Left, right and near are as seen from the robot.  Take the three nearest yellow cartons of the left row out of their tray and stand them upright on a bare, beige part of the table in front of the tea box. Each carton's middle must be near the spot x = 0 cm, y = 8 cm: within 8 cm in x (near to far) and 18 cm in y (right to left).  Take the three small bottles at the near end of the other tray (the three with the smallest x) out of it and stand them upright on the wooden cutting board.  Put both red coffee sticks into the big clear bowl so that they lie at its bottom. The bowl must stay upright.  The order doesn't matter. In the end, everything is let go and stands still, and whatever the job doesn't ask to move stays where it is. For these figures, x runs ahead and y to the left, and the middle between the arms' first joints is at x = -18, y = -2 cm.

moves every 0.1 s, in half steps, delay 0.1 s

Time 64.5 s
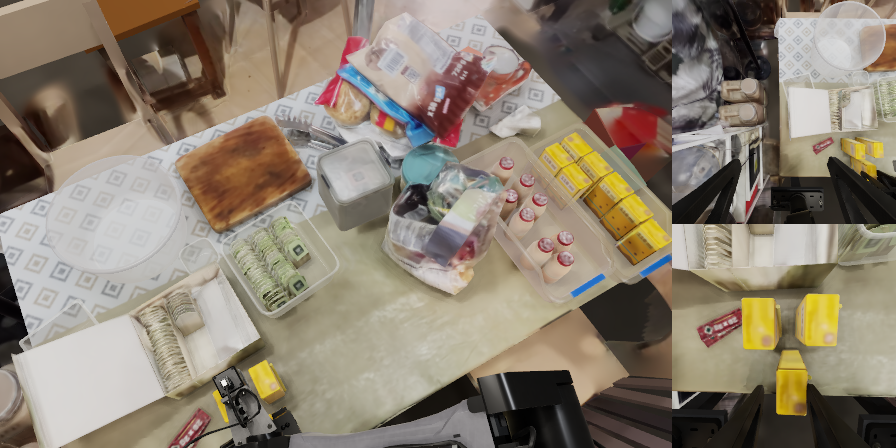C564 R474682258483594529585499553046 L398635256476588540587501549092

R492424494494448495500
R494450490492444489500
R488460487492440489500
R481468484491438491500
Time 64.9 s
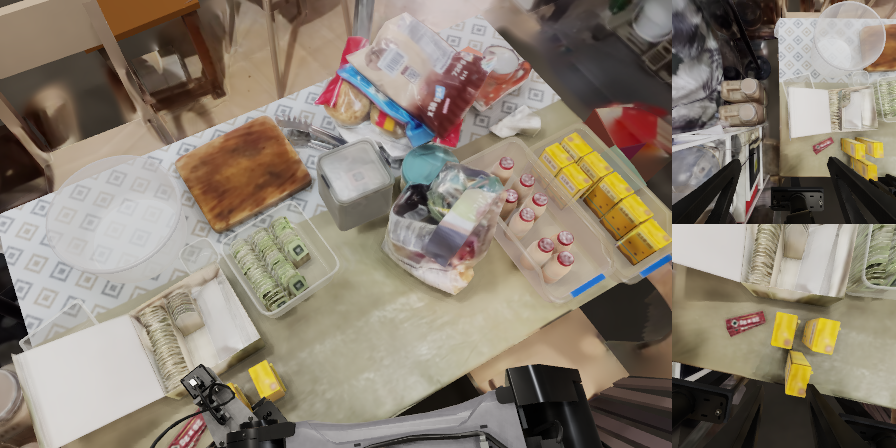C564 R471674259478595524571499570046 L398635256476588540587501549092

R478476482491436491500
R474484480490436488505
R472490481490436488505
R470492480492434489500
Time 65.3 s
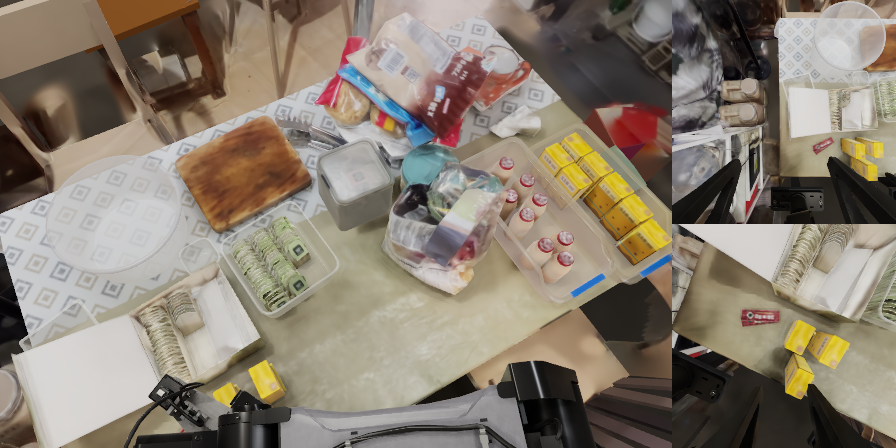C564 R466672258476596517550497587050 L398635256476588540587501549092

R472492479491434491500
R469490477491434491500
R468490479493436492500
R466492478493436492500
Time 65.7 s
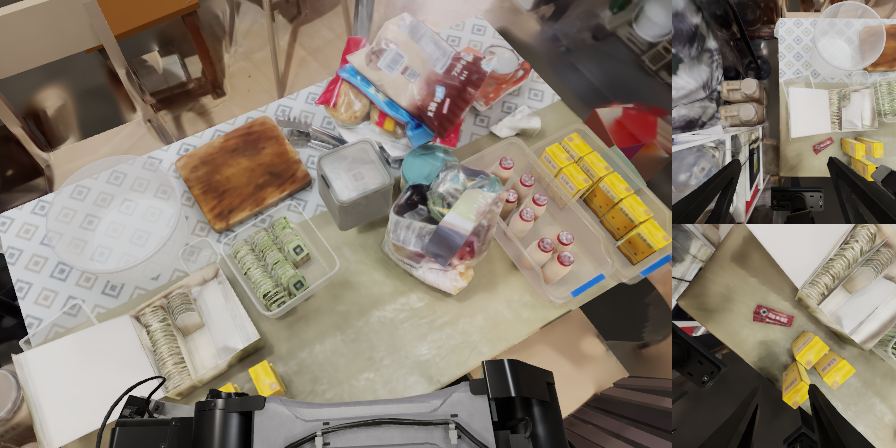C564 R461672257477597510524496597050 L398635256476588540587501549092

R468494479495436493500
R468496479495436493500
R468498479496436494500
R467500481497436496505
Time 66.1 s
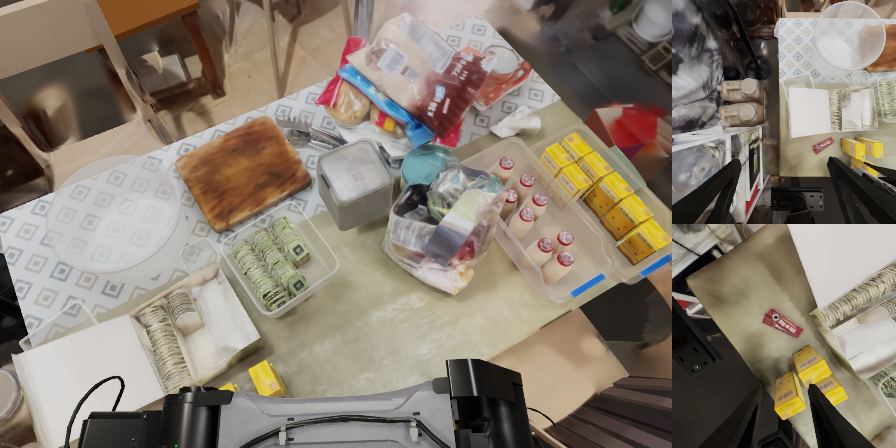C564 R456673257478597506500494600050 L398635256476588540587501549092

R465502480497436496505
R463504481499436497500
R461506480498436499500
R461510480499436502500
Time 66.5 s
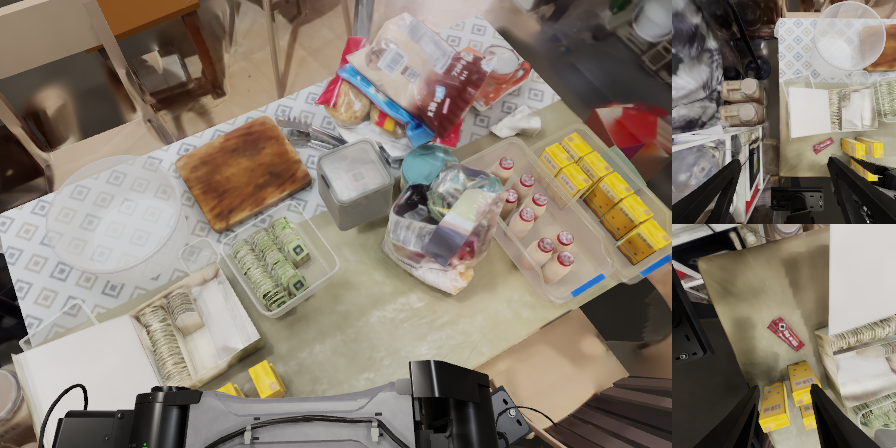C564 R449675256479598504473491596055 L398635256476588540587501549092

R457512478500436504500
R452516480499438506500
R444518478497438510500
R438526477496436512500
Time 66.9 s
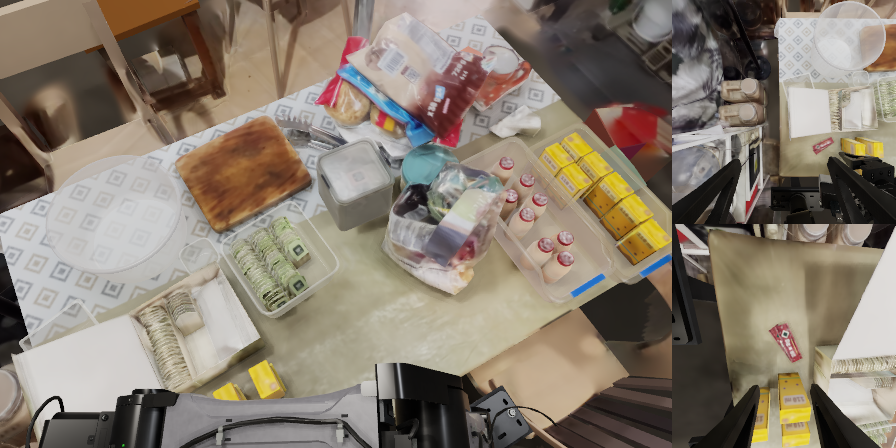C564 R445680255482598502445488582055 L398635256476588540587501549092

R436532476496438512500
R447522480494452512500
R458522481491464509500
R466520483490474506500
